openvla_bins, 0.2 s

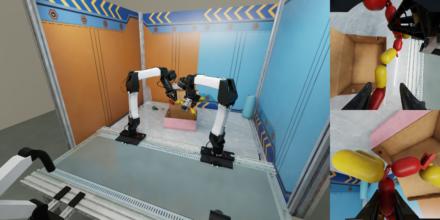R 213 -45 1121, 28 55 79, -74 -41 54, 25. L 80 -82 1165, 49 86 10, -22 24 -95, 53. Camera 634, 0 -92 -39

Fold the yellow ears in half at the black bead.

128 128 128 128 128 128 0 130 133 129 128 128 128 142
